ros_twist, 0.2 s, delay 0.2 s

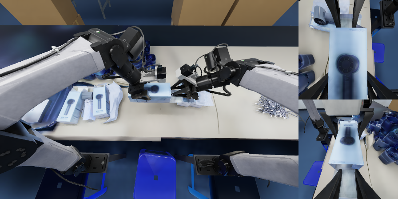R 288 -96 186, 1 86 -51, 100 -2 -2, 32. L 283 17 190, -2 -50 -86, -100 1 1, 70. Camera 51 7 555, 46 1 -89, 1 -100 -1

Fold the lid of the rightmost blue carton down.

right_twist: {linear: {x: 0.000, y: -0.006, z: 0.003}, angular: {x: 0.01, y: 0.01, z: 0.01}}
right_gripper: {position: 0.014}
left_twist: {linear: {x: 0.002, y: 0.002, z: 0.000}, angular: {x: 0.00, y: 0.00, z: 0.00}}
left_gripper: {position: 0.067}
